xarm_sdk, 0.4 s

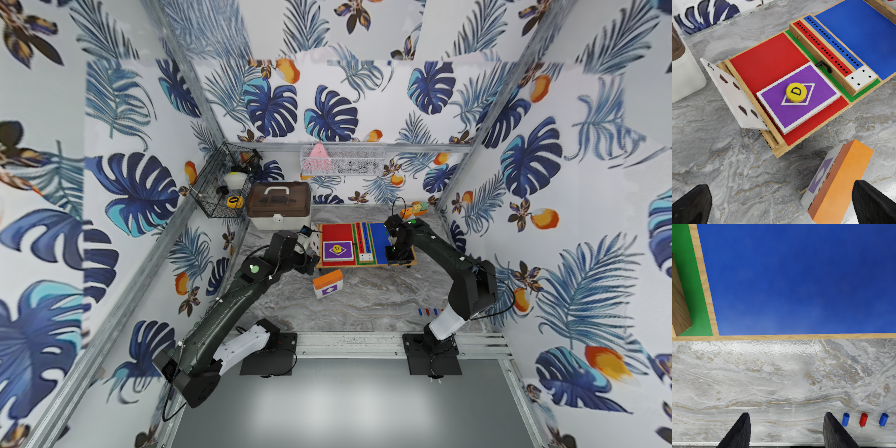R 282 -192 139, 1 -2 -100, 4 -100 2, 46. L 247 161 270, 63 -37 -68, -51 -86 0, 89. Camera -122 62 899, 63 0 -78, 0 -100 1
right.set_servo_cartesian([281.8, -192.2, 139.1, 179.1, -0.5, 2.1])
right.set_gripper_position(423)
left.set_servo_cartesian([246.9, 160.6, 270.2, 179.8, -46.8, -30.2])
left.set_gripper_position(826)

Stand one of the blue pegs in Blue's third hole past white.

right.set_servo_cartesian([170.9, -276.3, 102.1, 179.5, 14.6, 5.6])
right.set_gripper_position(241)
left.set_servo_cartesian([247.0, 160.4, 270.3, 179.8, -46.8, -30.2])
left.set_gripper_position(833)
